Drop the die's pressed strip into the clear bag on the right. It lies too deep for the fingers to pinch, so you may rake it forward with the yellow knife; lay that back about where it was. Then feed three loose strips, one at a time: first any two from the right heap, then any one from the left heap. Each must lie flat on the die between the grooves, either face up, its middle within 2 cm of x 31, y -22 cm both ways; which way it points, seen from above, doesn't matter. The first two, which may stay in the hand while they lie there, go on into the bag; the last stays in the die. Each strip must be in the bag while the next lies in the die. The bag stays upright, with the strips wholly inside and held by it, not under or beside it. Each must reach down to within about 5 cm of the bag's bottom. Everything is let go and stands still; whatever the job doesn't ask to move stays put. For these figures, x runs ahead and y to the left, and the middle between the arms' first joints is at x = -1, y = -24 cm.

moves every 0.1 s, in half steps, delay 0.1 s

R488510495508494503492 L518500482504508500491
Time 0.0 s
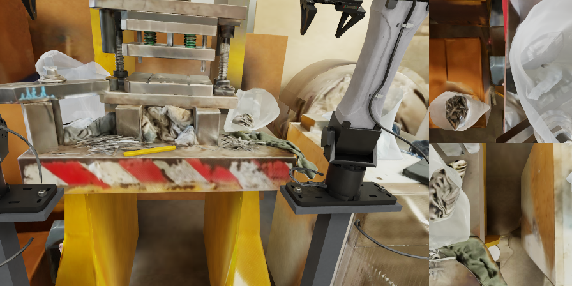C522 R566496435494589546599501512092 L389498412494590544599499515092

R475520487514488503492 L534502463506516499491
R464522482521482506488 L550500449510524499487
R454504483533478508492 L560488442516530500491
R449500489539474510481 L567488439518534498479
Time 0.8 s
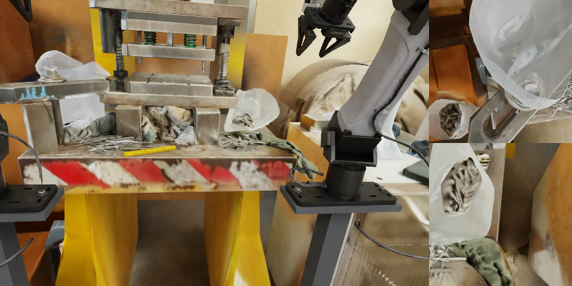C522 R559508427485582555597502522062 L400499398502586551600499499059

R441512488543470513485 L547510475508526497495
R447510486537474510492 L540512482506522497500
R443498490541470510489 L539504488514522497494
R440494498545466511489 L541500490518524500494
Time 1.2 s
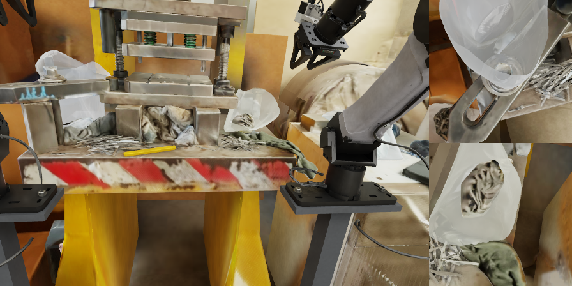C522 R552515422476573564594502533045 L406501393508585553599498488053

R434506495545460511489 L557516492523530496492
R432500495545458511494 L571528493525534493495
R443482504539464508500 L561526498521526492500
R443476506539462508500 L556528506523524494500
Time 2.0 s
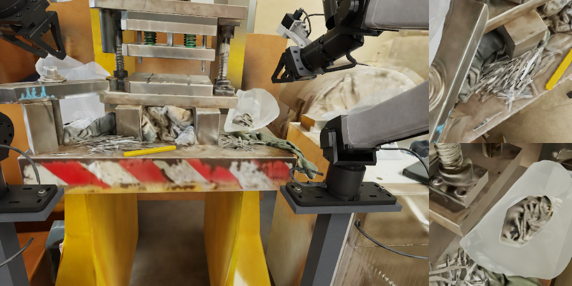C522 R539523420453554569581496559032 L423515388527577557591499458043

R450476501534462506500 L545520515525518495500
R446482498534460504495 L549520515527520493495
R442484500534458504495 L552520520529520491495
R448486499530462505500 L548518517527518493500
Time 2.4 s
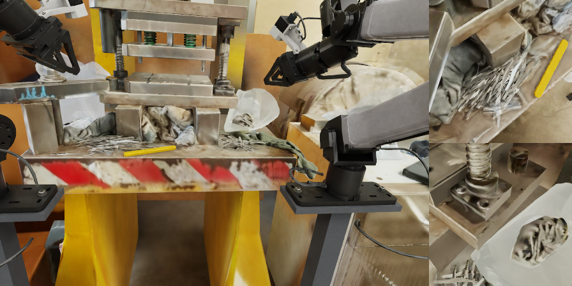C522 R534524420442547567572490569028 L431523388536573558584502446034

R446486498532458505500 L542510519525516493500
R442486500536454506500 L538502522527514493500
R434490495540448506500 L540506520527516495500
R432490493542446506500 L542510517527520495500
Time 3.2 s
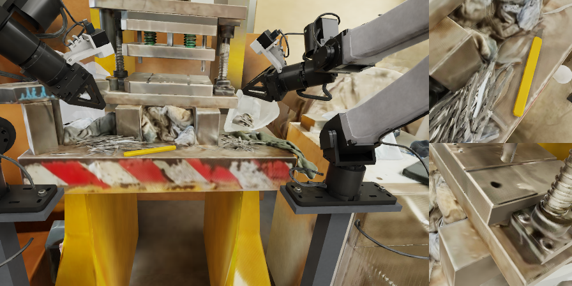C522 R520530421420534549543475587027 L443540389549568555570507429027

R453478491535460508495 L537536528526526487500
R457480491535462508500 L531536533526522487500
R457478489533464508500 L529534533523522488500
R461478488531466507500 L529526531523522488500
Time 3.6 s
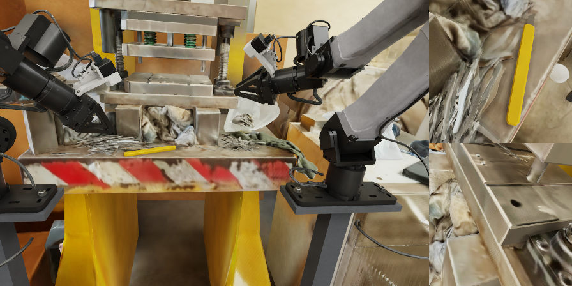C522 R514532422413529540530467589023 L445553391555565552564508423027

R463474488531468507500 L527512531525520489500
R469476491527472507500 L525500529525518489500
R473476491525476507500 L523492527525516489500
R479474492521480506500 L522484522523514488500
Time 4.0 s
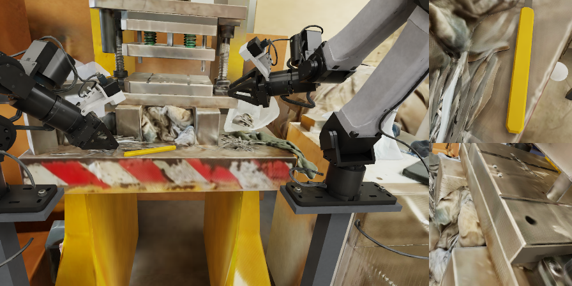C522 R510532422409525533521460589023 L447561393559564550559509420027

R477476490519478506500 L518480518521510490500
R475480489520476504500 L514474516519508492500
R471482491520476504500 L511476511515506494500
R471478493522476504500 L509482507511506495500
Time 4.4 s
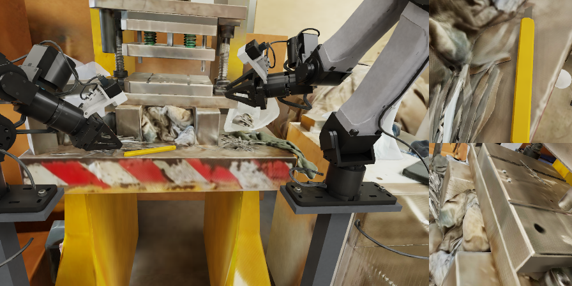C522 R509533421407524529517457588023 L448561395561560551557511419027

R470474495523476506500 L508486505509506495500
R474470497521478506500 L508486505509506495500
R480470496517482508500 L508486505509506495500
R484468496515486508500 L506486505508504497500
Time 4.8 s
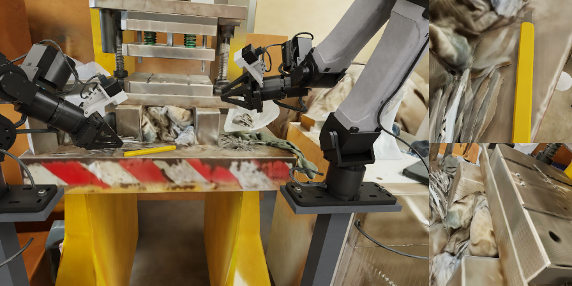C522 R506535421406523523510453588023 L449561395562559552557512418027

R486470497513488507500 L506488503508504497500
R488472495512488505500 L506488503508504497500
R488474495510488505500 L504490502506504497500
R488476495510488505500 L504492502506504497500
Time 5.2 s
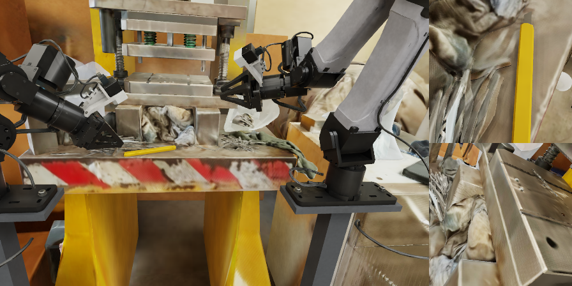C522 R505534421405522523509451587023 L449560395562558552556512418027

R488476495508490505500 L504492502506504497500
R488476495508490505500 L506490503506504497500
R488476495508490505500 L506490503506504497500
R488476495508490505500 L506488503508504497500
R488476495508490505500 L506488503508504497500
R488476495508490505500 L506488503506504497500
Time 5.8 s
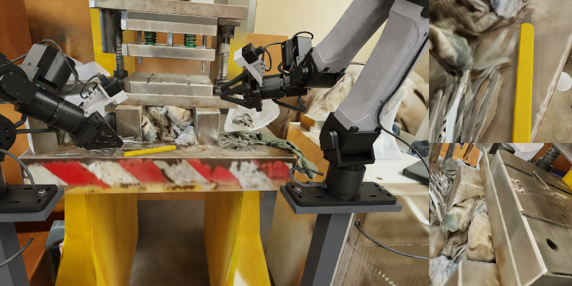C522 R505534421405522523509450586023 L449560395562558552556512418027

R490480497506492505500 L504492502506504497500
R494486497504494502500 L504490502506504497500
R498494498 L506490503506504497500
L506490503506504497500
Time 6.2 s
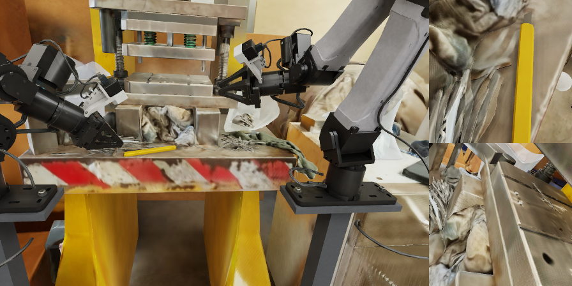C522 R504531421404520520507448585023 L449560395562558552556512418027

L506490503506504497500
L506488503508504497500
L506488503508504497500
L504492502506504497500
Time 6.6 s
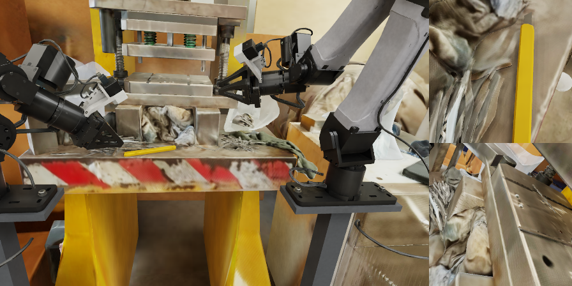C522 R504531420404519519506448585023 L449560395563558552556512418027

L504494500504504498500
L504494500504504498500
L504492502504504496500
L504492502504504498500
L514490501502506498500
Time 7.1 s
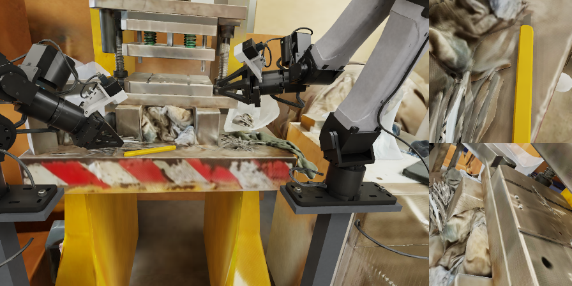C522 R504530420404519519506447585022 L449560395563558552556513418027

L524488501500510500500
L532488503498512502500
L537480510500514500500
L534476522498510500500
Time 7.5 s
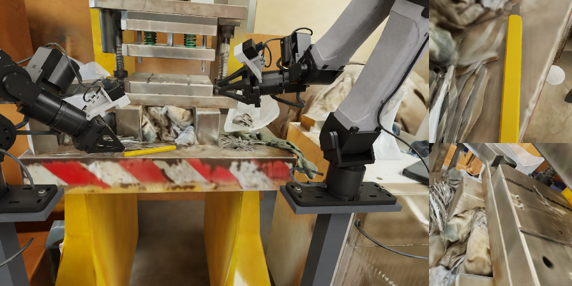C522 R504531420404519519506448585022 L450563394563561548554510416027

L532480525498508500500
L530488523494508501500
L528496517492508501500
L526496517492508501500
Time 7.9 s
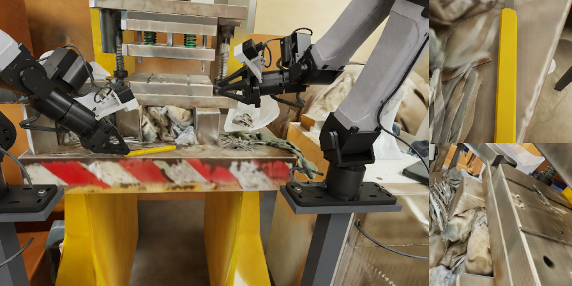C522 R504531420404519519506448585022 L453565395562568540551504414027

L525496515494508499500
L525494513494508499500
L521496510494506499500
L517500506494506501500
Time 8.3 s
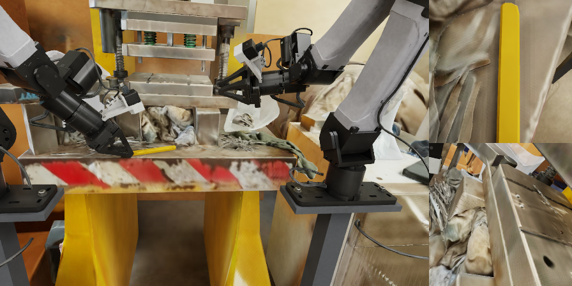C522 R504531420404519519506448585022 L454567396560572535549500413027

L514498503496506500500
L512498499
L507502495498504500500
L501506492496502502500
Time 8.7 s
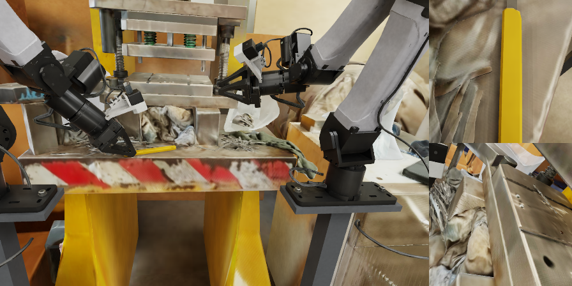C522 R504531420404519519506448585022 L455567397561572533549499413027

L499508492
L499508492
L499508492
L499508492
L501508490
L501508490
L499508492
L499508492
L499508492
L499508492
L499508492
L497508492
L497508492
L497506492
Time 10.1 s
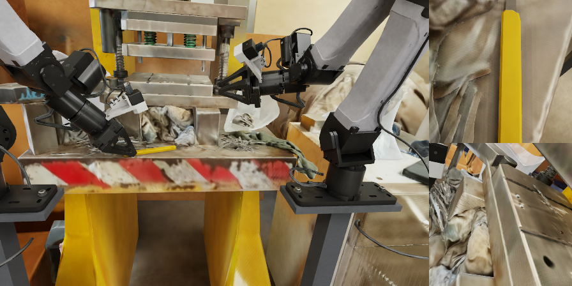C522 R504531420404519519506448585022 L455567397561572533548500412027

L497506492496500502473
L497506492496500502473
L497506492496500502487
L497506492496498504487
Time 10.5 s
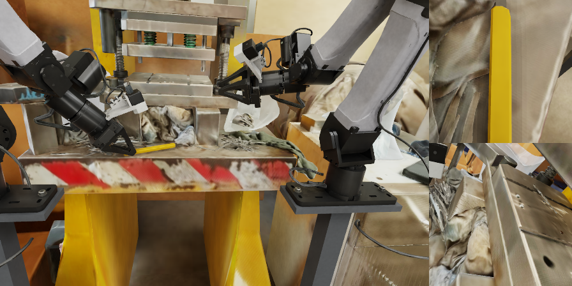C522 R504531420404519519506448585022 L456568397561572533548499412014

L497506492496498504487
L497506492
L497506492
L497506492
L495506493
L495506493
L495506493
L494506495
L494506495
L497506494
L495506493
L495506493
L495506493
L495506493
L495482493496496504490
L495458493496494504490
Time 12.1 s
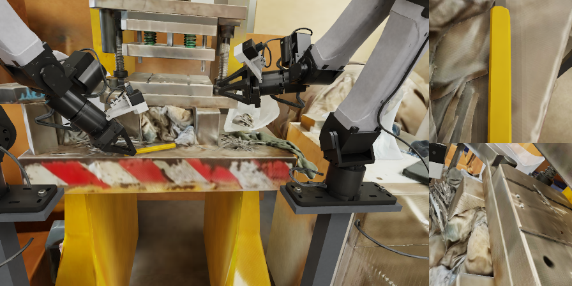C522 R504531420404519519506448585022 L456568397561572533548500412014

L493434493503492508490
L496414504513492513490
L495406512524492523490
L491412513529490529490
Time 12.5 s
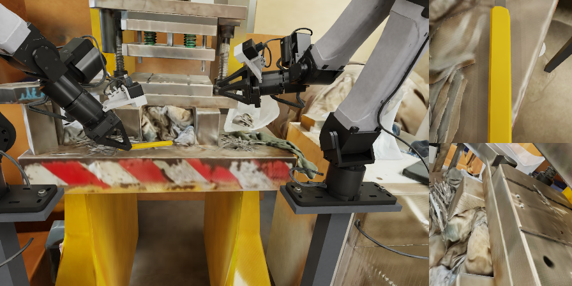C522 R504531420404519519506448585022 L455561393556576533548502412014

L483422512532486536490
L476426514534484540490
L476424520538480540490
L475422526540480540490
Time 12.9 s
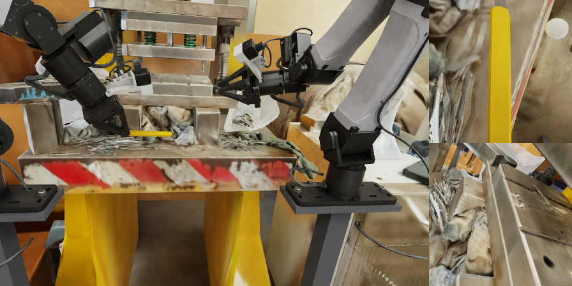C522 R504531420404519519506448585022 L455553390543581539544519412014

L475416528542478539490
L475414530544478537490
L477412530544478537490
L477412528545480535490
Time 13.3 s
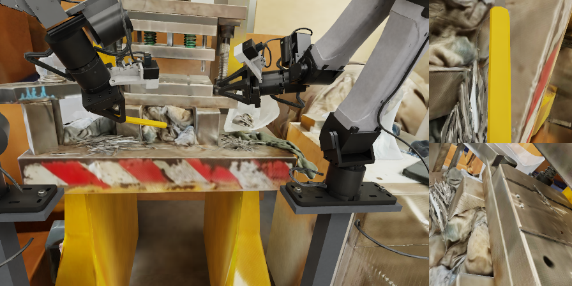C522 R504531420404519519506448585022 L453544389521581554537545418014

L479408528545480535490
L479406526547480533490
L481406524547480533490
L480408520547482533490
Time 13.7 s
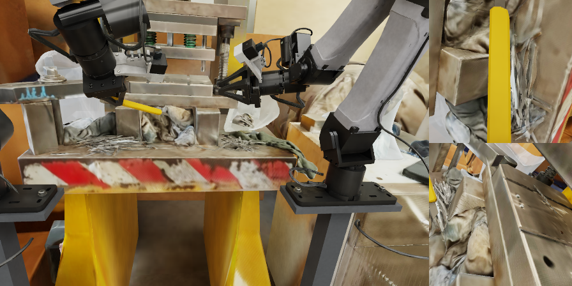C522 R504531420404519519506448585022 L451534390503574568526565428014

L482408518547484533490
L484406516545486531490
L484410518545486531490
L484412520545486531490
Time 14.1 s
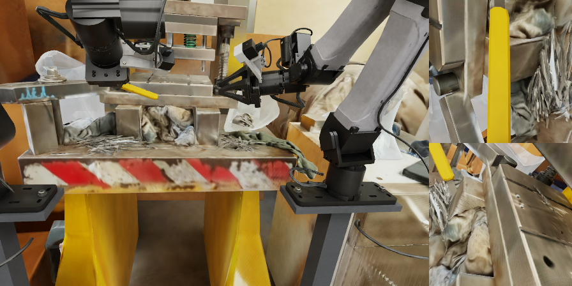C522 R504531420404519519506448585022 L451525390487561579514579441014

L482420536543488533490
L483426548543490533490
L487440543534494522490
L491450531527496511490
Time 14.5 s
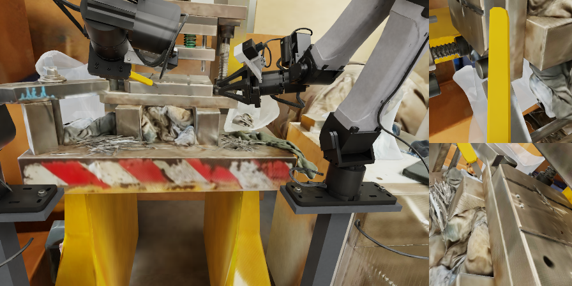C522 R504531420404519519506448585022 L450519392476547585502588452014

L496458522520496504490
L498464518516498500490
L500468516514498499490
L500470516514498497490
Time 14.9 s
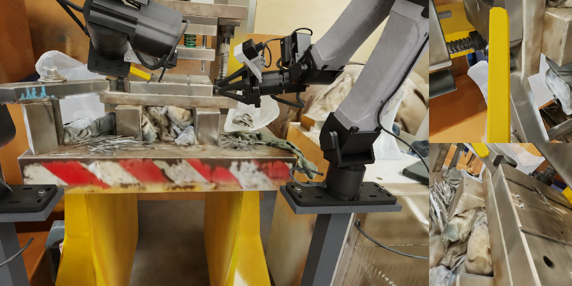C522 R504531420404519519506448585022 L449517394473540587497590457014

L500470516512496497490
L500470516512496497490
L500472516512496497490
L500472516512498497490
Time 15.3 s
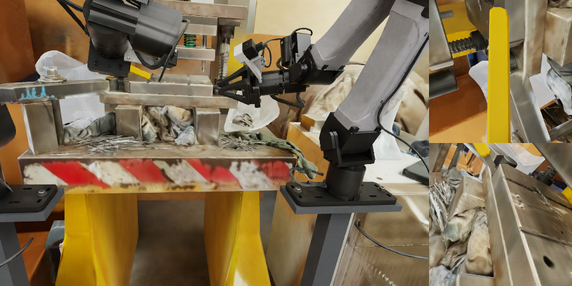C522 R504531420404519519506448585022 L449516394473540588497591458014

L500472516512498497490
L500472516512498497490
L500472516512498497490
L500474516512498499490
L503476512510498499490
L503482508506498499490
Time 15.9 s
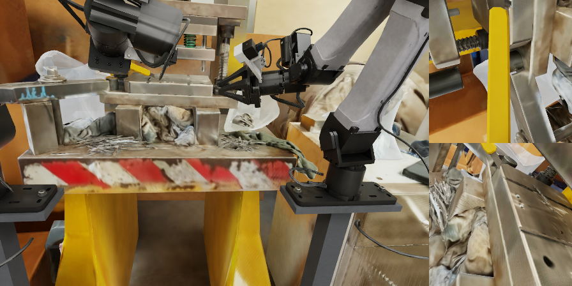C522 R504531420404519519506448585022 L449515395472538588497592460014

L502488504
L500490504
L500492504
L500492504
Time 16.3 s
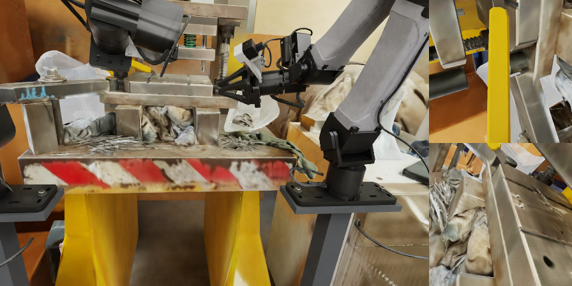C522 R504531420404519519506448585022 L449514396472537589498592461014

L502492504
L502494504
L502494504
L500492504
L500492504
L500492504
L500492504
L513496530504490498490
L529498553502480498490
L533500570502474498490
L535502572502472498490
